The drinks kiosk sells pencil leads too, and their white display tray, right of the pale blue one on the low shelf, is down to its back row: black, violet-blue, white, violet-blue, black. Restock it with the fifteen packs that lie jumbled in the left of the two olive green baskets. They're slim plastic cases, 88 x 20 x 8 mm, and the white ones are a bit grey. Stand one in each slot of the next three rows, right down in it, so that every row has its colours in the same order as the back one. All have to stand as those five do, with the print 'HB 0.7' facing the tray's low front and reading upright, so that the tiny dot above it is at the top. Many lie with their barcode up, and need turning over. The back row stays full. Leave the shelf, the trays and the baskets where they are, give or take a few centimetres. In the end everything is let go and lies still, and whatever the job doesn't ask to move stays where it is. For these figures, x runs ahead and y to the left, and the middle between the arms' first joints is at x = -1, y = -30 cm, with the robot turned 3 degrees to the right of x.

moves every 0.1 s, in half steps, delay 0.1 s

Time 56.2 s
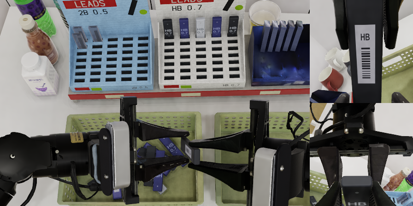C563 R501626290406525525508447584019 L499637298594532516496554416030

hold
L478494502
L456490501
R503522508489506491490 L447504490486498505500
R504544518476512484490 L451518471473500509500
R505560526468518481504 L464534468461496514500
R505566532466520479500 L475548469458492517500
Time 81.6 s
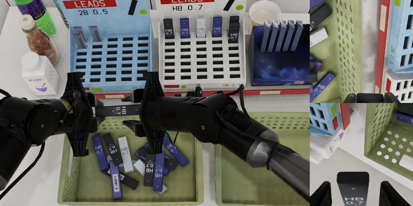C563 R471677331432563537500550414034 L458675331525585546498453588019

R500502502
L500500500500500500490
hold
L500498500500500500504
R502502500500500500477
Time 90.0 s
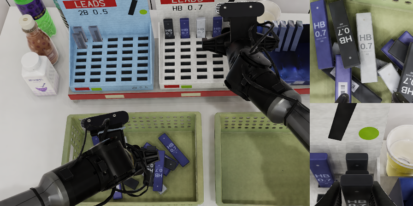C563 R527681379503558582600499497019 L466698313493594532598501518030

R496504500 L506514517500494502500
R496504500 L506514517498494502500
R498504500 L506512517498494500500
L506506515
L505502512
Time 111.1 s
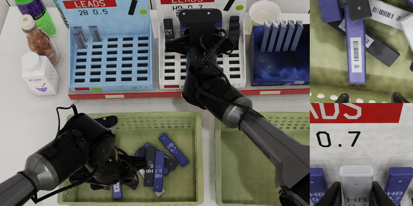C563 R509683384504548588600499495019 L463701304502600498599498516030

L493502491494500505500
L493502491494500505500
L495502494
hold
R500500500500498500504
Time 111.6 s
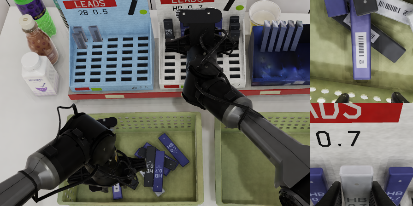C563 R509683384505548588600499495019 L462702303500600495599501516030

hold
R500498500500500500490
R500496500
R500496500
R500496502 L498524498494500499500
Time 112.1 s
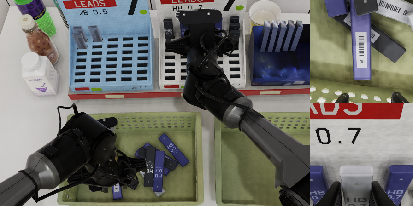C563 R509684384504548588600499496019 L462702303500600495599501516030

R500494502 L494544497488500497500
R500496500 L493552495486500497500
R500502500 L495552494490500497500
R500506500 L500544496
R500506500 L500538498
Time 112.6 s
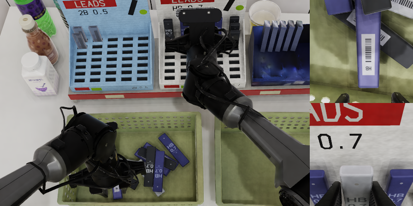C563 R508683384504547588600500496019 L460709302500599487599502516030

R500506500 L500532500
R500506500 L500526500
R502508500 L500524500
R502510500 L500522498
R502514500 L500522498
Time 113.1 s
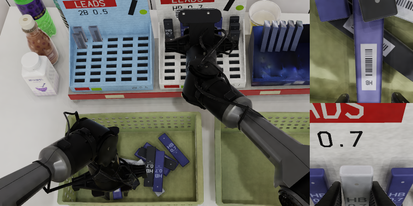C563 R508683384504547588600500496019 L460714302500599487599502516030

R502516500 L500520498
R500518498 L500518498
R500514498 L500512498
R500512498 L500508498
R500512498 L500506498
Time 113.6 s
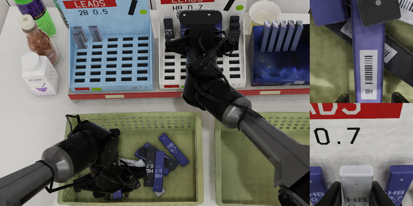C563 R509684384505547588600500495019 L460716302500599487599502516030

R498512498 L500506498
R498512498 L500506498
R500512498 L500506498
R500512498 L500504498
R500510498
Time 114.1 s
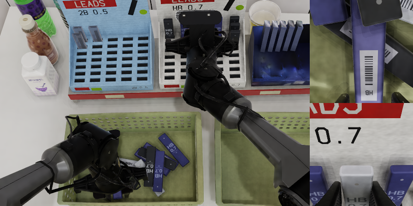C563 R509685384505547588600499495019 L460717301501599487599501516030

R498504500
R498494502
R498492502
R498492502
R498492502
R500494502
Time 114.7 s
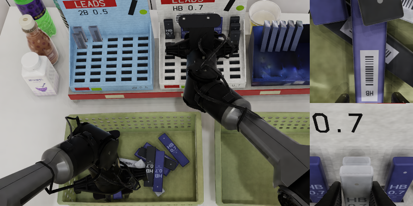C563 R509687384505548588600499496019 L460717301501599487599501516030

R500496500
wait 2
R500504500
R500512500
R500514500
R500520500
R500524500
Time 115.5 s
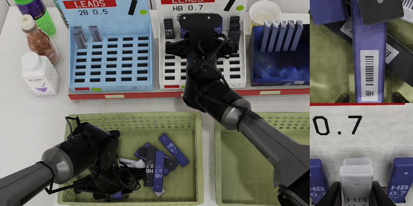C563 R509687384504548588600501495019 L460717301501599487599501516030

R500524500
R502522500
R500518500
R502514500
R502510500
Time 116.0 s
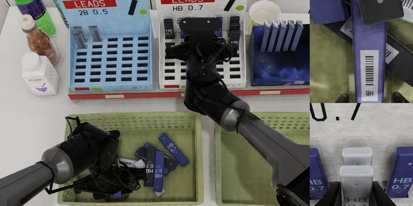C563 R508690384504548588600501495019 L460717301501599487599501516030

R500508500
R502508500
R502506500
R502506500
R502504500
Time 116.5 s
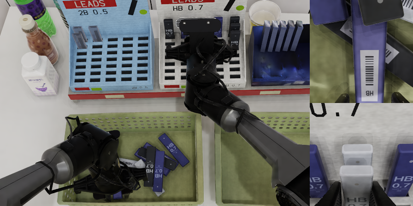C563 R508690384504547588600500495019 L460717301501599487599501516030

hold
hold
hold
hold
R502502500498500500514 L500500500498500500482
R500502500498500500506 L500500500498500500482
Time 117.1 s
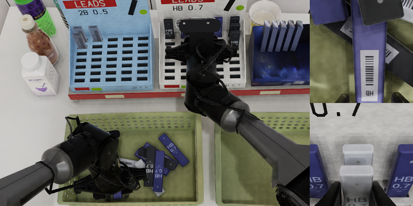C563 R508690384504547588600499496021 L460717301501599487599501516026

L500500500498500500491
L500500502500500500493
R496498500 L500500502500500500493
R498496500 L500500502500500500493
R498496500
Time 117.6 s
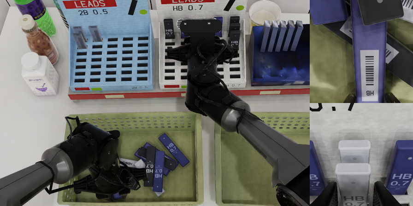C563 R509691384505548587600499495025 L460717301501599487599501516019

R494482483
R492468465
R500454444 L500492502
R501438430500500498500 L500484502
R506436427 L500480502
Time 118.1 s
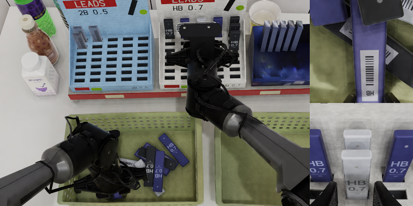C563 R508689379503550587600499497025 L461717302501599487599501516019

R529442433493498489500 L500466500
R550454436484496484500 L500452498502500498490
R555466446480496480500 L498450498
R557472446476492478500 L504436496507498493504
R564478443469488477500 L512422495513496487500
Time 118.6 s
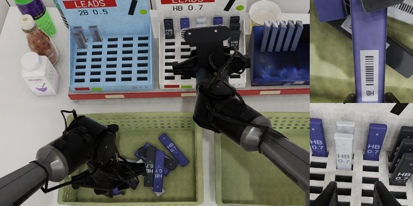C563 R513679366504556583600491501025 L461711302502599488599500516019

R550484457476490482500 L512436495511496489490
R545484453476484484500 L527442491506492481490
R540484445474478487500 L545446487503488474504
R537480434472468485500 L559442484503486468500
R533476430472464487500 L564440481502486466490
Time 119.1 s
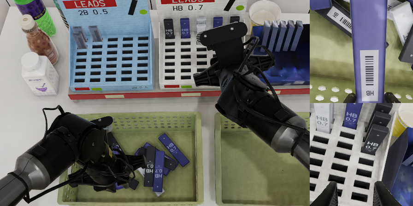C563 R522675357502569572597481516025 L466699302515599494597487521019

R524474427475460491500 L567440483500486464490
R518474426477458492500 L567440483498486462504
R510472425481454496500 L569436485498486462500
R502470425486454499500 L569434487500486462490
R496466428490452501500 L567430487500486462490
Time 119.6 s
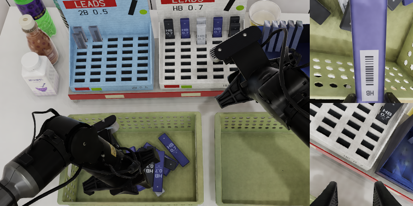C563 R526669343486580559586481546025 L478690299538592494589466530019

R494464428494452503500 L563426487498486460504
R491462431498452504500 L561422486498486460500
R489460431501452506500 L559420484496488460490
R485456431505452510500 L557416484496488460490
R483454431507452509500 L552414482494488460504
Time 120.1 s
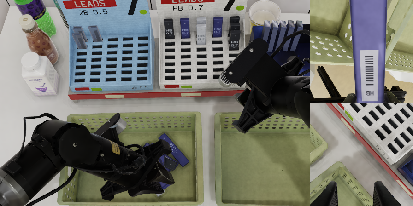C563 R524661330466580549566483573025 L490677296560580495575447540019

R483452433511454511500 L548410483494488460500
R483450433513454511500 L546408481494488460490
R483448435515456512500 L542406479494490460490
R481448436519456512500 L538404480492490461504
R481446436522458514500 L534400478490492459500
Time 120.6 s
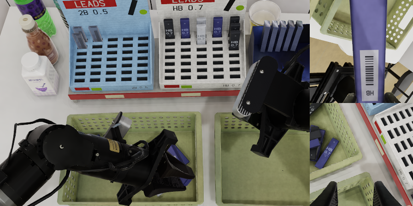C563 R521651318445572542541479589025 L499662293578563497556433549019

R481446438524458514500 L532398477490492459490
R483444437526460515500 L526396475490492459490
R483444437528462515500 L522396476490492461504
R485442437530464515500 L517396474488494461500
R487440437530466515500 L513394472488496461490
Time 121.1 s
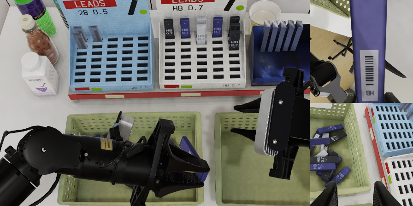C563 R517639307427558537518465592025 L505645290591541497535426558019

R490440439532468517500 L507392471486496461490
R490442439532468517500 L503392472486496461504
R490442439534470517500 L499392470486496461500
R491442437536470516500 L495392470486498459490
R493442438536472516500 L491398471486500463490
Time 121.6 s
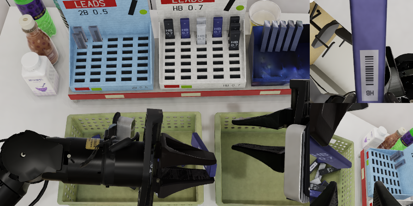C563 R515627296415541532504443582025 L508627286598518498515426566019

R495442438536474516500 L487406471486500465504
R495460454524482514500 L488434477492500477500
R497480472511490507500 L490458483494500485490
R499496486 L493474489499500492490
R499502490 L495482488499502494504
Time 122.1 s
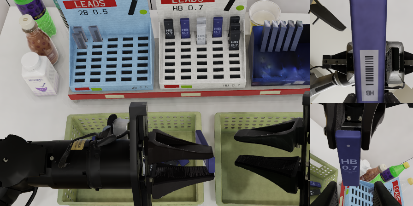C563 R515618289408528528500428570025 L507615284600502498503430572019

R499502490 L495484488
R499502490 L495484488502502496490
R499500492 L495486490
R499500494 L497490492502500498504
R500500496 L497496494
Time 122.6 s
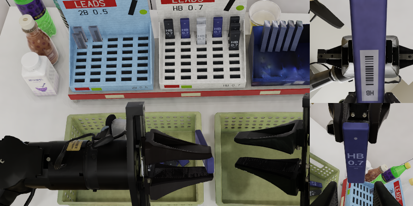C563 R515618288408528527499429570025 L506613283600500498502430571019

L500500498500500500490
hold
L500502504500500500504
hold
L500502502500500500490
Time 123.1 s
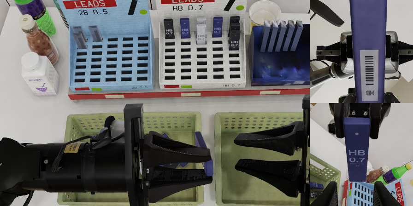C563 R515618288408528527499429571025 L506612282600500497502430571019

hold
R482502504500500504510 L502502500500500502504
R468502505499498506510
R463502510499498506505 L500502502500500500490
R465502514
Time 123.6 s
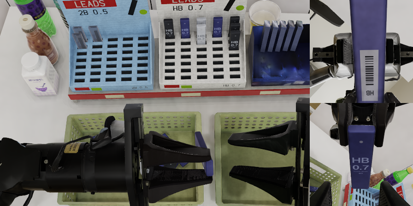C563 R512618287407526525499429570034 L506612282600500497502430571019

R469504515 L500502502500500502504
R473504515
R482506516 L502502500500500500490
R484502516
R481500514 L500502500500500500504
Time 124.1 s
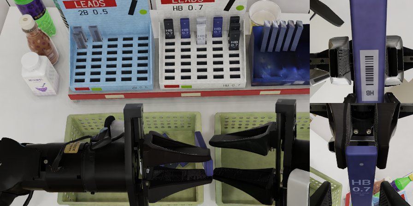C563 R507618286406525524500430572034 L506612282600500497502430571019

R483500514
R486500516 L500502502500500500490
R488500515
R490498515 L502502500500500500504
R494498515
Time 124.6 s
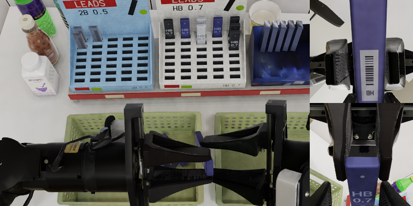C563 R505618286406525524500431572034 L506612282600500497502430571019

R496498515 L500500500498500500490
R496500515
R496500515 L500500500498500500504
R495500511
R497500506 L500500500498500500490
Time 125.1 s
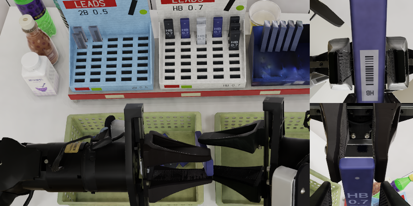C563 R504618287407525525500430572034 L506612282600500497502430571019

hold
L500500500500500500504
hold
L500500500500500500490
R500500500500500502478
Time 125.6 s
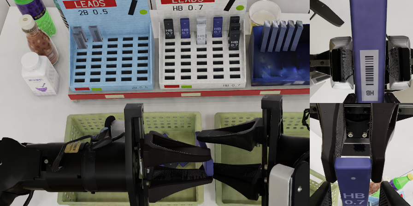C563 R504618288407525526500430571034 L506612282600500497502430571019

R500500500500500502478 L500500500500500500504
R500500500500500500489
R502500500500500502493 L500502500500500500490
R502500500500500502493
R500500500500500502493 L500502500500500500504
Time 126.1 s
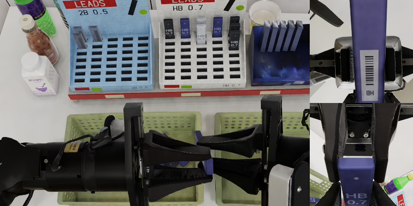C563 R504618288407525525500430571019 L506612283600500498501430571019

hold
L500500498500500500490
hold
L500500498500500500504
hold
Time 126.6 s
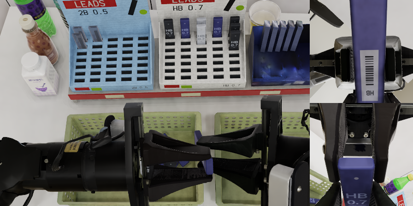C563 R504619288407525525500430571019 L506613283600500498501430571019

L500500498500500500514
L500500498500500500511
L500500500500500500506
hold
hold
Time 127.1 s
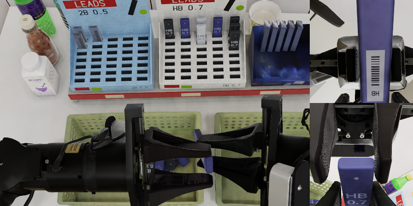C563 R504618288406524526502430571019 L506613282600500498502430571030

hold
L486496501
L474496503
R501524508487506491490 L457504496502502504500
R502546520474512485490 L448514487505504508500
R503566530464518482490 L460536484508506517500
R502576536462522480490 L474556485511506525500
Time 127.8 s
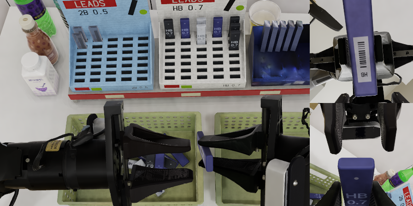C563 R504622290409530528502436576019 L500613284600502500501429571030

R502578538459524478490 L485572490511504531500
R504580540461526478490 L489576493514504533500
R508578541464530480490 L490576497514502533500
R510574541466530479490 L490574497516504533500
R514572541466534481490 L488574499516504533500
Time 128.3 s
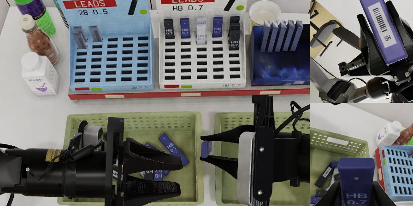C563 R506636296419550532510458590019 L497627283598521500516426565030

R515572543468536481490 L488572497516506533500
R519568542470538483490 L486572497516506535500
R519566544474538483490 L484570500518506534500
R523564546476540482490 L482570502517506532500
R523562546478542484490 L480570504516506533500
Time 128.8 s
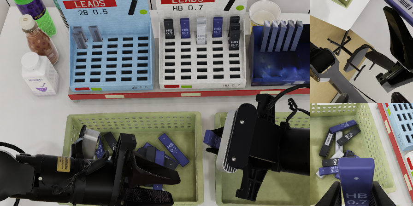C563 R509650304435566538529476593019 L494640283591542501535425556030

R525558546482544486490 L479566508516506533500
R525554546484546486490 L477564510517506532500
R525550548489546487490 L475564511517506532500
R528548551491548487490 L473564511517506532500
R528542551495548490490 L471562513519506532500
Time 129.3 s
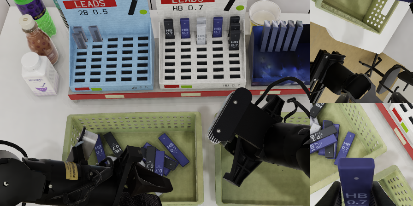C563 R514661312455577545555485582019 L490652285580560504551428546030

R526538552499548492490 L471558515519506532500
R524532554503548494490 L470554519519506530500
R522528554506548495490 L470550521519506530500
R520524554510548497490 L470548523521506530500
R518518554514548501490 L468546523521506530500
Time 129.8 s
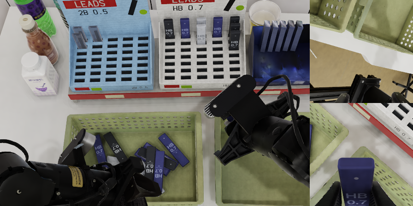C563 R520668321477580555580483558019 L484662287567574509567435535030

R514512557518546502490 L467544526521506530500
R510508557521544506490 L467540528521506530500
R504504556525540507490 L467538528521508528500
R500498554527538511490 L467534530523508528500
R492492553532536515490 L467532530523508528500
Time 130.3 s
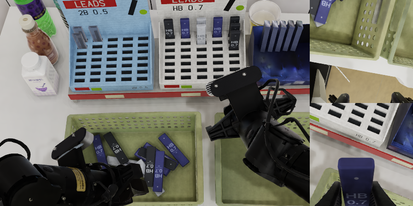C563 R523671331495573568595482526019 L477670291552583517580445523030

R485490552534532517490 L467528532523508528500
R478488555536528520490 L467526532523508528500
R472488555537524522490 L467524532523510528500
R469504566532516521490 L471520531523510526500
R468516576528510517490 L473516531521510524500
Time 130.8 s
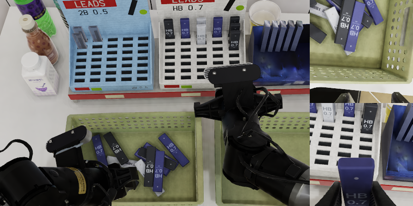C563 R521671341504557582600492500019 L471675296539588527590457512030

R471520571524506514490 L479512526518508520500
R485528572515502506490 L480508524518508518500
R497530569508500501490 L482508522516508518500
R503530562 L484506522514506517500
R503526552 L488506517511506513500
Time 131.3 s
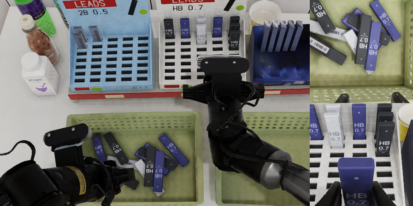C563 R516678354503549587600501496019 L466677300529589535595468503030

R502516538 L491506513509504509500
R502508534 L491504513509504509500
R499504532 L492502515509504511500
R501502532 L492502515509504511500
R501502530 L491502513509504509500
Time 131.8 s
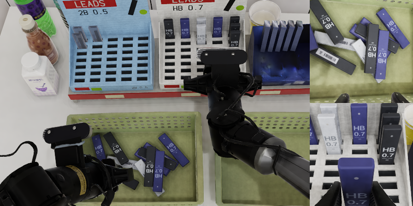C563 R517682360502549587600501496019 L465677302525589539596473499030

R501502528 L491502513507504509500
R501500526 L493504513507504507500
R503500526 L493502511507502507500
R503500524 L493502511507504507500
R502500518 L495502511507502507500
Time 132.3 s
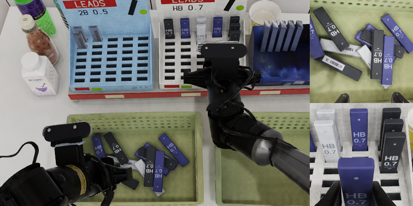C563 R517683365502548588600502496019 L464677303523588542597477497030

R501498512 L497502508505502506500
R501498508 L499502506
R501496508 L498502504
R501496508 L498502504
R501496508 L498502504
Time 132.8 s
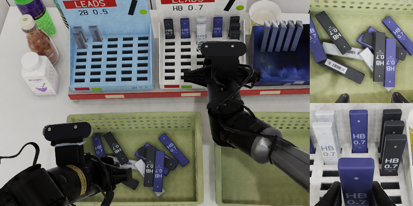C563 R517684365502548588600502496019 L463677304522588543598478495030

R501498506 L498502504
R500498504
hold
hold
hold
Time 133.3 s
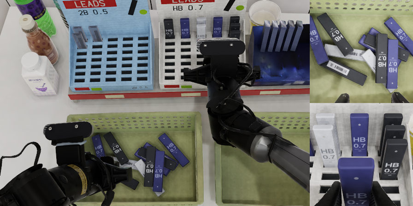C563 R517683366502547588600500497019 L463677304521588543598480495030

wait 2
R503500530 L495518511499492506500
R504500560500502500490 L490536521495484513500
R504500560 L490534521495484513500
R504504556 L487542526497480514500
R502504554 L485548530498476516500
R499504548 L479556534498472520500
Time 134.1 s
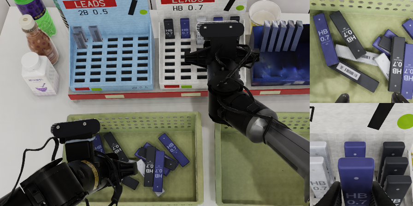C563 R518683377504546589600499496019 L462684308509590542599488504030

R500506536 L478558535500472520500
R498506518 L482540524501480514500
R497506508 L482534520501484512500
R496504502 L484530518501486512500
R496504502 L484530518501486512500
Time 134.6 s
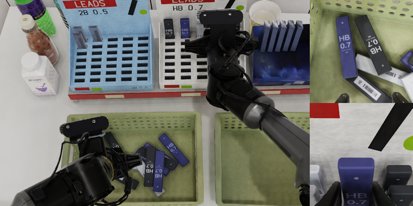C563 R518684384505547588600498496019 L459694313492590542598500518030

R496502500 L484526516501486512500
L487516509501490508500
R498502498 L489512507501492506500
R498502498 L489512507501494506500
L489514507501492506500
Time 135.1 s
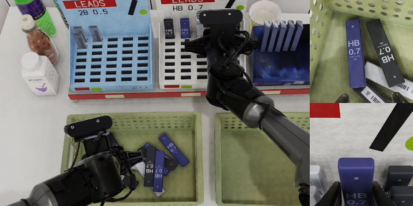C563 R518684384504547588600499496019 L457699315484589542597506525030

R498502498 L487516507503492506500
R500504500 L487516507503492506500
L488512505501494506500
L490506505500496504500
L492502503
